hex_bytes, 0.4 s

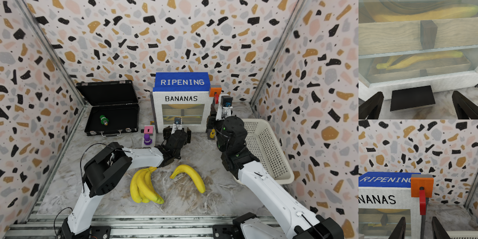R 157 468 456, -3 3 100, 100 -1 4, 37. L 5 696 516, 11 31 94, 99 -1 -11, 95. Camera 795, 1 77 64, 100 -1 0

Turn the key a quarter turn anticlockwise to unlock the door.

7FA8048008008008009F87F47FC7FF80C7F8804000
